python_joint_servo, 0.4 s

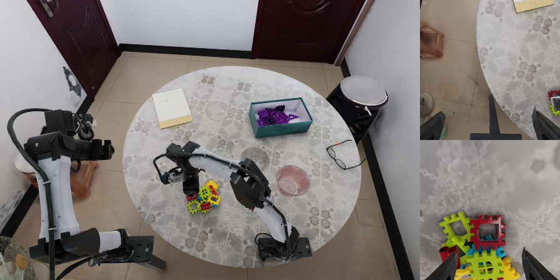R joints 54 130 111 -73 -9 -43, 236 56 67, -15 8 -99, 98 11 -14, 68. L joints 13 77 99 -85 7 10, 271 356 319, 47 -1 -88, 3 -100 3, 92. Camera -136 -34 980, 56 0 -83, -2 -100 -2
right.servo_j([0.936, 2.272, 1.938, -1.267, -0.157, -0.743])
right.gripper.move(0.068)
left.servo_j([0.233, 1.346, 1.734, -1.490, 0.129, 0.180])
left.gripper.move(0.092)

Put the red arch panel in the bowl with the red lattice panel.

right.servo_j([0.939, 2.247, 1.826, -1.175, -0.159, -0.742])
right.gripper.move(0.070)
